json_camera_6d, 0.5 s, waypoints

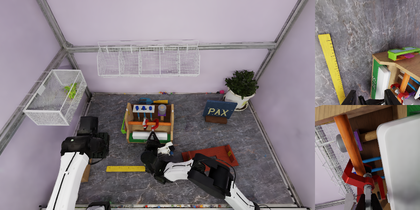R -26 156 856, 1 -75 66, -23 64 73, 5. L -232 184 735, 7 24 97, 0 -97 25, 34. Camera 872, -2 -64 -77
{"right": {"position": [-0.026, 0.156, 0.856], "rotation": [0.973, 0.163, 0.166, -0.232, 0.644, 0.729], "gripper": 0.005}, "left": {"position": [-0.232, 0.184, 0.735], "rotation": [-0.997, 0.021, 0.069, -0.003, -0.969, 0.245], "gripper": 0.034}}

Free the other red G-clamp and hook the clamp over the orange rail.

{"right": {"position": [-0.021, 0.146, 0.852], "rotation": [0.996, -0.040, -0.079, 0.077, 0.828, 0.556], "gripper": 0.000}, "left": {"position": [-0.232, 0.184, 0.734], "rotation": [-0.997, 0.021, 0.069, -0.003, -0.969, 0.246], "gripper": 0.034}}
